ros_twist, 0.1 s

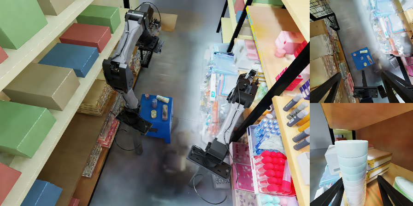R 654 -266 543, 97 -22 8, -22 -98 0, 72. L 277 273 784, 50 -1 -87, 0 -100 2, 92. Camera -384 -143 1321, 53 31 -79, 52 -85 0

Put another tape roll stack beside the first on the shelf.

right_twist: {linear: {x: -0.067, y: 0.007, z: -0.033}, angular: {x: -0.01, y: 0.16, z: 0.00}}
right_gripper: {position: 0.073}
left_twist: {linear: {x: 0.000, y: 0.000, z: 0.000}, angular: {x: 0.00, y: 0.00, z: 0.00}}
left_gripper: {position: 0.092}
